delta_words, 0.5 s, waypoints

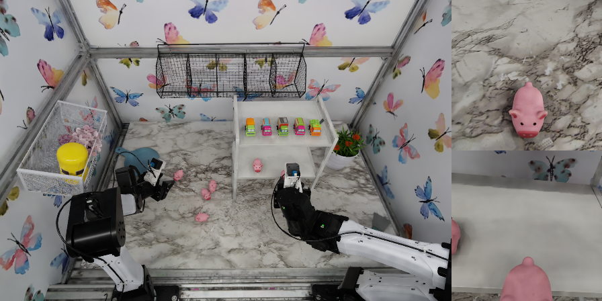R 195 656 418, 3 31 95, 99 -10 0, 26. L -226 804 515, 47 50 73, 84 0 -55, 54. Camera 872, 0 77 63, 100 -1 0

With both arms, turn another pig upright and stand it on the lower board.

R left 9 down 12 away 60 tipnear 1 ccw 1 tipright 1 close 5 L right 14 down 32 away 33 tipaway 2 ccw 1 tipleft 1 open 1
